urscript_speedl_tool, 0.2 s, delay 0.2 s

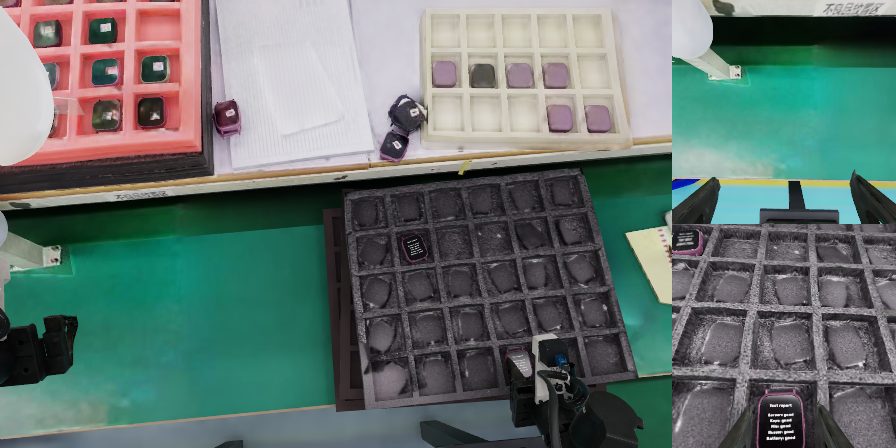R 296 820 29, -7 67 74, 99 -5 14, 43. L -374 633 62, -5 89 46, 99 0 10, 92. Camera 949, 0 95 30, 100 0 0

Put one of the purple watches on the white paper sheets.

speedl(in_tool([-0.027, 0.002, 0.022, 0.05, -0.20, 0.04]), a=5) # right
rq_move(139) # right
speedl(in_tool([0.000, 0.000, 0.000, 0.00, 0.00, 0.00]), a=5) # left
rq_move(0) # left
